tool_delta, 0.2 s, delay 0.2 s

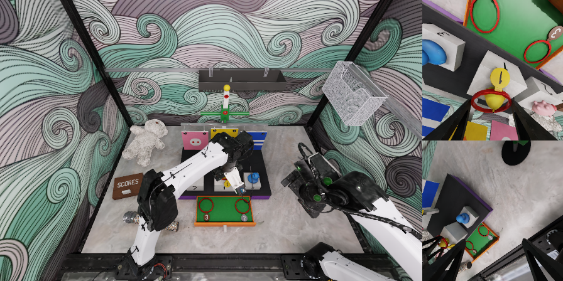R 294 580 252, 1 92 39, 61 30 -73, 97. L 59 640 364, 1 98 21, -88 11 -47, 65. Camera 792, 0 76 65, 100 0 0

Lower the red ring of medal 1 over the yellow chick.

R500500500500500500500 L504504513496501502495
